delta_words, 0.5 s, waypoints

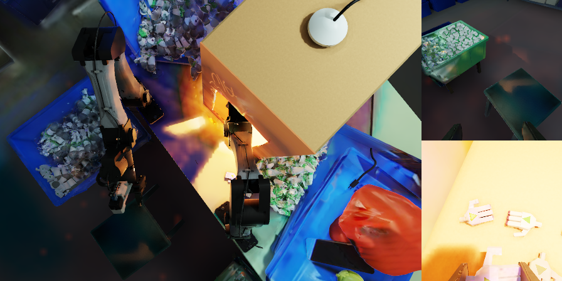R 135 915 241, 30 71 64, 88 6 -48, 46. L -261 801 -148, 3 44 -90, -100 1 -3, 55. Camera 974, 0 100 7, 100 0 0

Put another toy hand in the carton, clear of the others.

R left 8 down 23 away 15 tipnear 1 tipleft 3 close 5 L right 0 tipaway 0 open 1
